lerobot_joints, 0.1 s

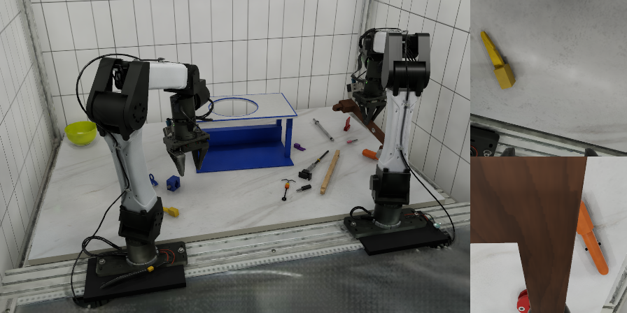R joints -17 101 91 -79 0 -25, 308 -400 147, 0 0 -100, 14 -99 0, 12. L joints -33 83 67 -76 4 -54, 183 167 126, -9 -4 -100, 35 -94 0, 43. Camera -759 259 685, 85 -19 -49, -22 -98 0
{"right_j1.pos": -17.1, "right_j2.pos": 100.8, "right_j3.pos": 90.5, "right_j4.pos": -79.4, "right_j5.pos": -0.1, "right_j6.pos": -25.1, "right_grip.pos": 13, "left_j1.pos": -33.0, "left_j2.pos": 83.1, "left_j3.pos": 66.7, "left_j4.pos": -76.4, "left_j5.pos": 4.5, "left_j6.pos": -53.8, "left_grip.pos": 47}

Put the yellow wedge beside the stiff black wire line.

{"right_j1.pos": -17.1, "right_j2.pos": 100.8, "right_j3.pos": 90.5, "right_j4.pos": -79.4, "right_j5.pos": -0.1, "right_j6.pos": -25.1, "right_grip.pos": 0, "left_j1.pos": -27.4, "left_j2.pos": 80.7, "left_j3.pos": 58.7, "left_j4.pos": -71.5, "left_j5.pos": 6.0, "left_j6.pos": -55.8, "left_grip.pos": 48}
